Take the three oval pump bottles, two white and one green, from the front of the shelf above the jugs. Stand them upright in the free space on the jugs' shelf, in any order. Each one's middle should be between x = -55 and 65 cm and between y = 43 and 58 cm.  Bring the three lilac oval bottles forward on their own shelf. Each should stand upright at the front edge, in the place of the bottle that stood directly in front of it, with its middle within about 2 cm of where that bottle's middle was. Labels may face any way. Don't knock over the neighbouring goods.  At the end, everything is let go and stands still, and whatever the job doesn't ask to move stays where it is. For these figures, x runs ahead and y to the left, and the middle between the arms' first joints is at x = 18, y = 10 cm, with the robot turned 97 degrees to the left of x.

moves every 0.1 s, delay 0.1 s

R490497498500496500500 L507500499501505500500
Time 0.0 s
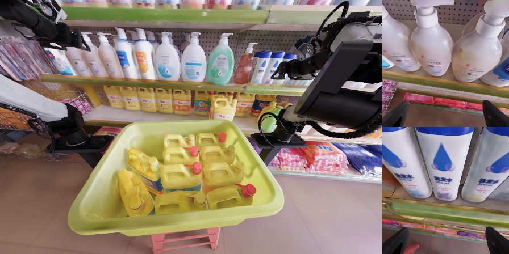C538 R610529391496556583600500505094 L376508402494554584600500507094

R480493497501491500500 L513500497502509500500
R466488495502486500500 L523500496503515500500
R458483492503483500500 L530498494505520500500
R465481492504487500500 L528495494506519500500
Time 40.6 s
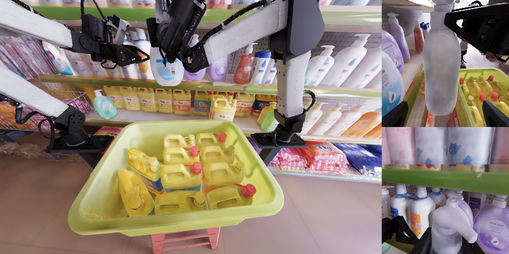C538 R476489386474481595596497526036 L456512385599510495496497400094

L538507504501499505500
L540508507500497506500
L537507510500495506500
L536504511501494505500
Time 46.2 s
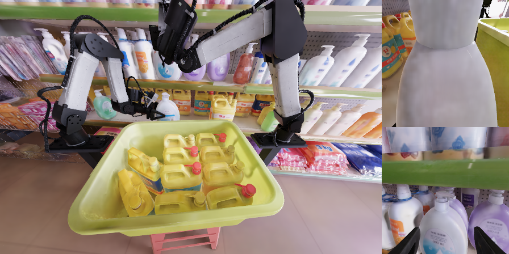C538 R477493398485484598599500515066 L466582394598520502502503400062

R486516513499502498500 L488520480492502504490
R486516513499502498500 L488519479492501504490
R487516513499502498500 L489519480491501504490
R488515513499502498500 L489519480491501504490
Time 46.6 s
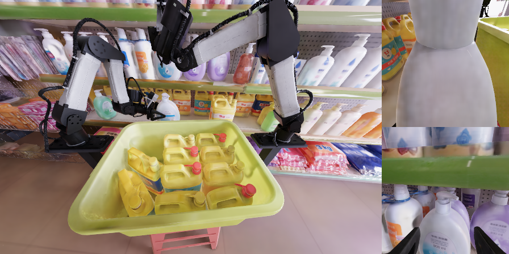C538 R475494401487485598599500513066 L466583394598519502501505400062

R488515512 L489519480490501504490
R489515510 L489519480491501504490
R489515507 L490516482491500504490
R490514505 L494511486494501503490
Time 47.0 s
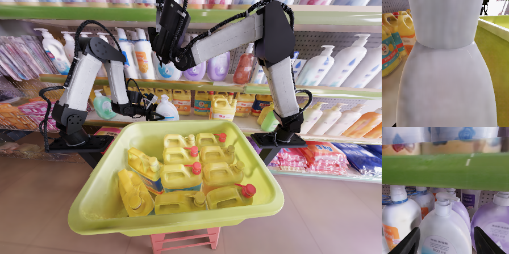C538 R475494404488485598599499512066 L465586392598521501501501400062

R490514504 L498505493497501501490
R490513504 L500502497
R490513504 L500502498
R492512504
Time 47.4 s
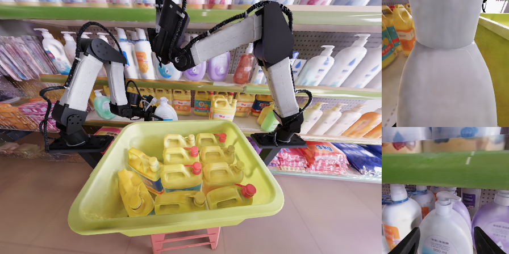C538 R474495404488486598599499512066 L464587390597522500500499400062

R495508503
R498501502
R500497500
R500497500
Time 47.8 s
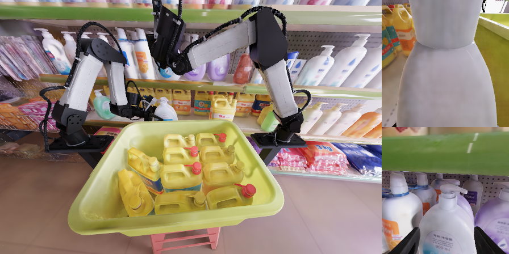C538 R472498405488486598599497511066 L464587389597522500500498400062

hold
hold
R500498508 L488500508499495500490
R499497518502500500500 L476500517499491500490
R498497523 L465501525499486500490
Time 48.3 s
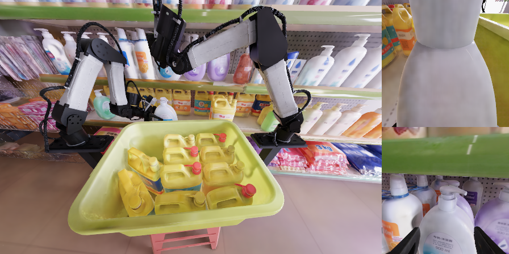C538 R472498405488486598599498511066 L463587389597522500500498400062

R497498524503500500500 L461500530500484500490
R494502520503499498500 L464499527502485500490
R492502516503498498500 L466498524502486499490
R492501515502498498500 L465498523503486499490
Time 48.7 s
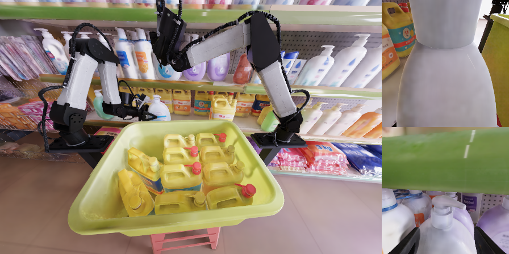C538 R473496414491484598600500509066 L450588399596523517518495402062

R493500515502498498500 L465498523503486500490
R494499515502498498500 L463497523502486500490
R494501515502498498500 L462496522503486500490
R494502514502498498500 L463496520503487500490
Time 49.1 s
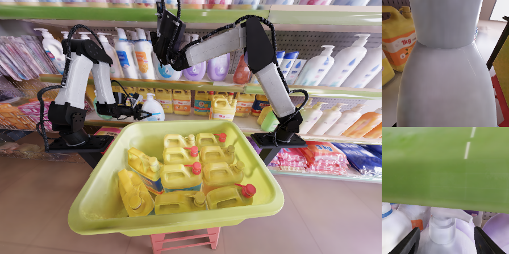C538 R472495419491482598600499509066 L438589407592523532534495406062

R494503509 L461496517503487500490
R494503504 L461496516503487500490
R495503500 L462496514503487500490
R495502498 L461496513503487500490
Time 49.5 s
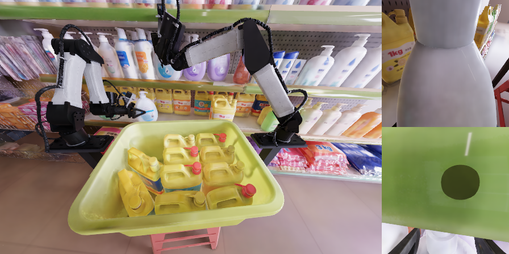C538 R472496423491481598600499509066 L425589413585523547549495413061

R496503499 L460496512503487500490
R496503499 L460496511502488500490
R496503499 L460497512502488500490
R497503499 L460497513502488500490
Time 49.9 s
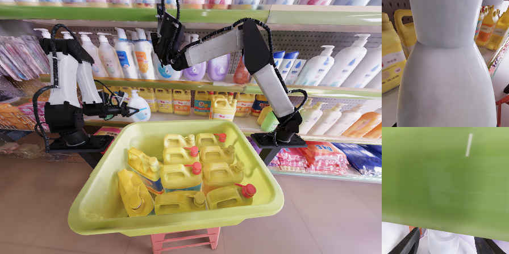C538 R471496423490480598599498510066 L412588418577523560562496422061

R498502499 L461497515502489501490
R499500499500500500460 L460498519503489500490
R500499499500500501460 L459499522502490500490
R501500500500501500460 L466500519501492499490
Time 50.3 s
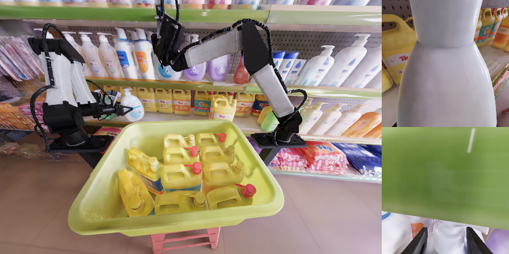C538 R470496422488480597599498512042 L399588422568521570572498431061

R502503501499502498466 L466501520500492499490
R502503500499502498466 L466503522500492498490
R501503500499502498466 L474504518499494497490
R501503501 L470504521498493497490
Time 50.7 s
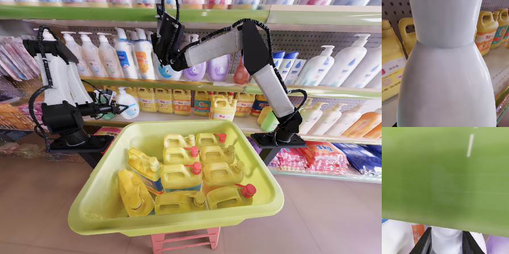C538 R471495422489480597599500512036 L388588428562519576577501437061

R501503501 L466502524499493496490
R500503500 L471501522499494497490
R500493500 L473507519499494497490
R500484500 L479514515498494497490
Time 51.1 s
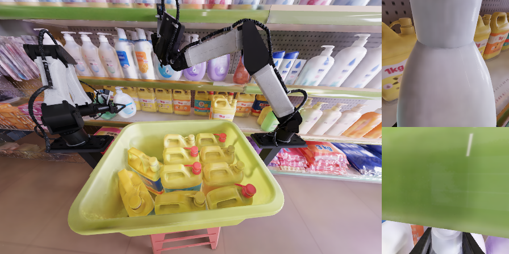C538 R471495422489480597599500511036 L380589434559517579580500440061

R501485501 L486522513498496498490
R502486500 L490523510499496499490
R504486499 L491511509501497500490
R504486498 L491506510503497502490
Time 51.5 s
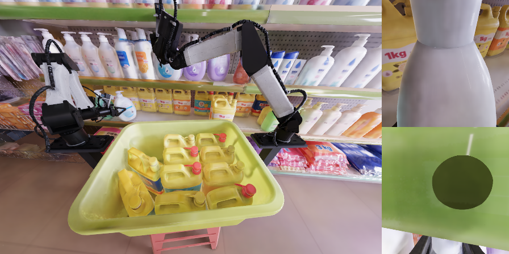C538 R470495423490481598599498510036 L378597435558519579581495442061

R504486498 L490503512504496502490
R504486499 L491507511503496502490
R504486499 L492508509501496501490
R504486499 L492508508499495501490
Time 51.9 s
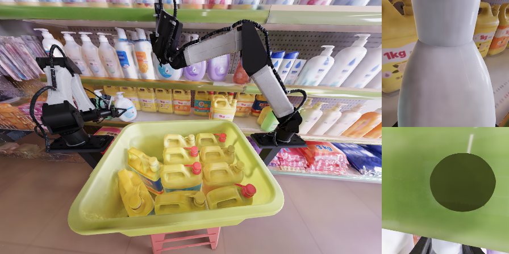C538 R470495423489482598599497510036 L378599436559516579580497441061

R504487498 L491508508498494501490
R505487498 L490508508498494501490
R505487498502500502490 L490508508497494500490
R505488499502500502490 L490508508497494500490
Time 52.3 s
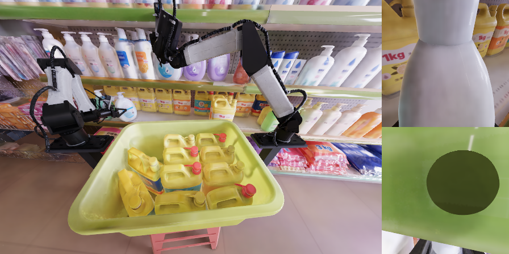C538 R469495423489482598599496510036 L379599436560515578579499439061

R505488499502500503490 L490508508497493500490
R504485498502499504490 L491508507497493501490
R504483498501499504490 L491508505497493501490
R504482498501499505490 L492508504497494501490
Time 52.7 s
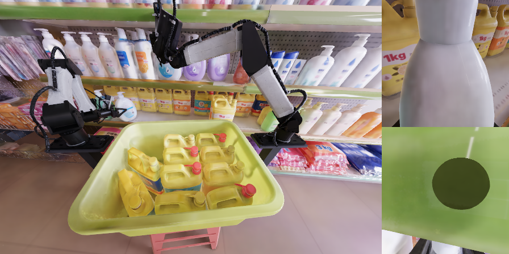C538 R469495423489482598599494510036 L378599437560514579580498439061

R504482498501499505490 L493507504497494501490
R504482498502499505490 L494507503497495501490
R504480498502499506490 L495507502497496501490
R505477498502499506490 L495507502497496501490
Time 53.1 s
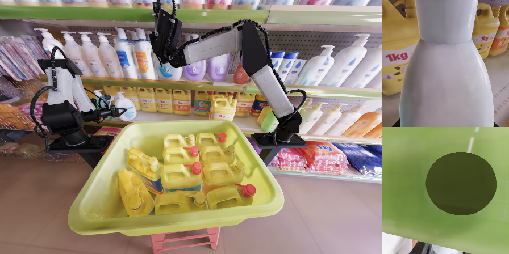C538 R469495423489483598599492509036 L378599437559514579580498440061

R504476498502498507490 L495507502497496501490
R504475498502498508490 L495507502497496501490
R504475498503498509490 L496507502497496501490
R504475497503497510490 L496506502497496501490
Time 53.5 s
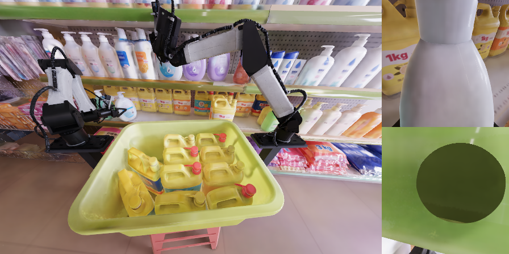C538 R469495423490484598599489509036 L378599437559514579580498440061

R505475497503497511490 L496506502497496501490
R505475497503497512490 L496506502497496501490
R505475497503497511490 L496507502497496501490
R505476497503497511490 L496507502497496500490
R505476497503497511490 L496506502497496501490
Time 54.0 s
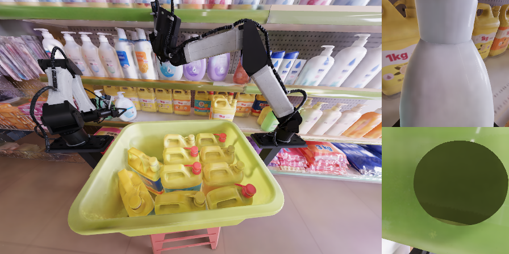C538 R469495423490484598599488508036 L378599437559514579580498440061

R504476497503497511490 L496506502497496501490
R504477497503497511490 L496506501497496500490
R504477497503498510490 L496507501497496500490
R504479497503498509490 L496506501497496501490
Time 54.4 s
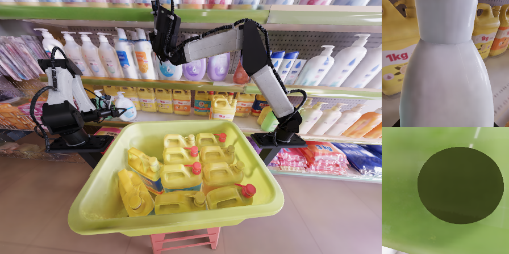C538 R469494423490484598599490509036 L378599437559514579580498440061

R504483498503498507490 L496506501497496501490
R503487498503498505490 L496506501497496500490
R502489498502498504490 L496506501497496500490
R502491498502498503490 L496506501497496500490
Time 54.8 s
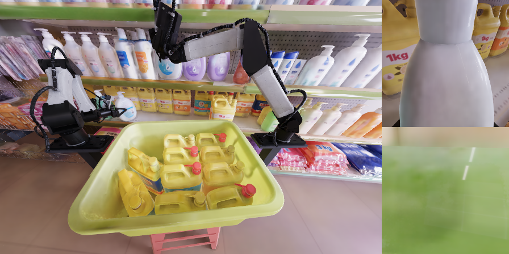C538 R470491423490483598599494509036 L378599437559514579580498441061

R502492498502499502490 L496506501497497500490
R502493498 L496506501497497500490
R502494499 L496506501497497500490
R501496499 L496506501497497500490
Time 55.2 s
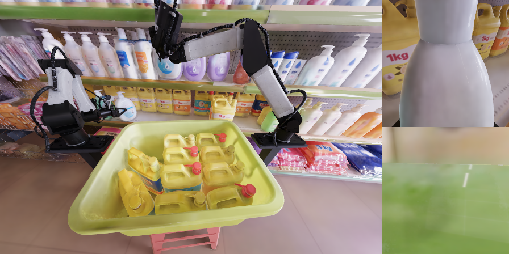C538 R470490423490481598599497510036 L377599437559515580580498441061

R501498500 L496506501497497500490
L496506501497497500490
L496506501497497500490
R499502500 L496506501497497500490
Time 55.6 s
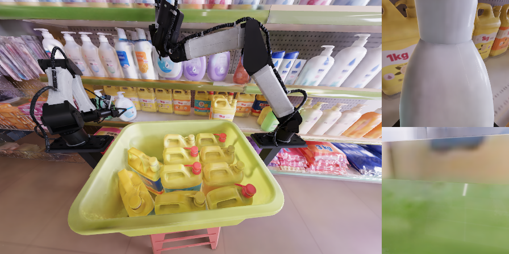C538 R470489423490480598599498510036 L377599437559515580580498441061

R498504500 L496507501497497500490
R498504500 L496506501497497500490
R499504500 L496506501497497500490
R499504501 L496506501497497500490
R499504501 L496506501497497500490
R499505492498500499490 L496506501497497500534
R499506484 L496506501497497500534
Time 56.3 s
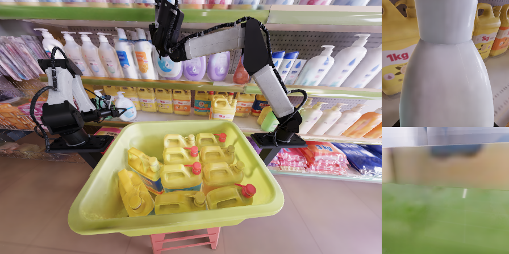C538 R470488423490480597599498510036 L377599437559515580581498441061

R502508478497500499490 L497506500497497500528
R503509472496501500490 L508504492496504495500
R503506463496501501490 L503499481496504495500
R503503458497502502490 L496494471496503496500
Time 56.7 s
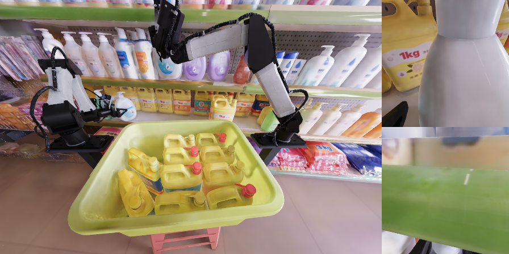C538 R470490418487482598599495512036 L374600440552517584585503447094

R504501455498502502490 L488487462496502497500
R506501454498502502490 L486476461499503498500
R507503469498503501490 L497474474502507498500
R510504470499499500490 L504474473502508498500
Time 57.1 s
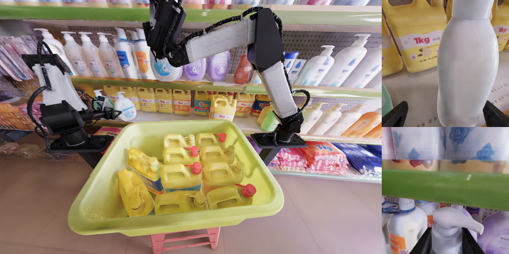C538 R470489403486482597599497514036 L366600431545523587589500454094

R512504468500496499490 L509475469500508497500
R510506471500494498490 L512476469499508496500
R507504471500493498490 L517470467498507497500
R503504470501490499490 L527468467496508497500
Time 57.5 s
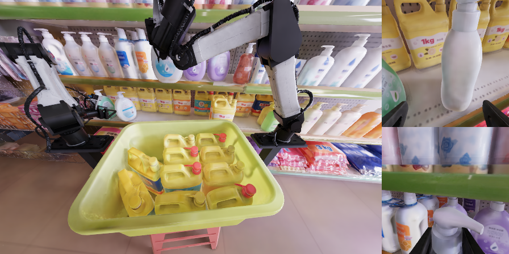C538 R475488394484481597599499516036 L363595424542526587590502456094

R499507473501490498490 L532469466495508497500
R494510482501492497490 L533470468495507497500
R488512490501494497490 L532472469494507496500
R485515495501495496490 L531478472494506495500
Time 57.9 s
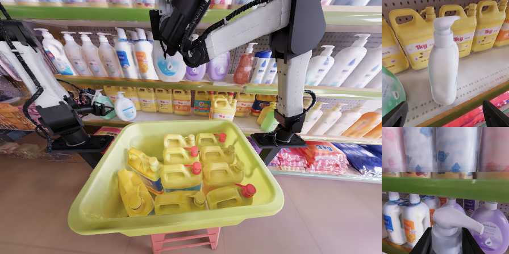C538 R480485388479481596598501521036 L368585416542532585589505454094

R484517496501495495490 L534475474495508494500
R484517496501495495490 L539475473495510493500
R484516496501495495490 L537479476496510492500
R485514496501496494490 L540476477497512491500
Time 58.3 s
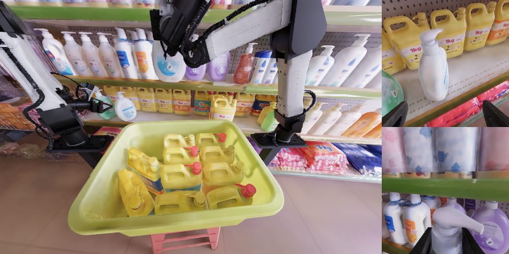C538 R479485388478481596597502522036 L372577410542537583588507452094

R486513496501497494490 L546476478496514490500
R489512497501498495490 L545477479497514489500
R492511498500499496490 L546473479498515489500
R494511499500500497490 L546472478497515489500
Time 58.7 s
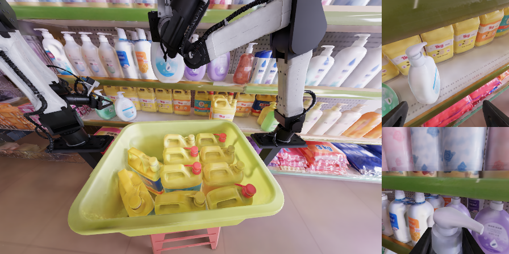C538 R477486387475480595597500526036 L379570407548539579584507446094

R495510500500501497490 L545470480498515489500
R496509500 L545463482500516489500
R497509501 L544461482501516488500
R497508501 L547458481501518488500
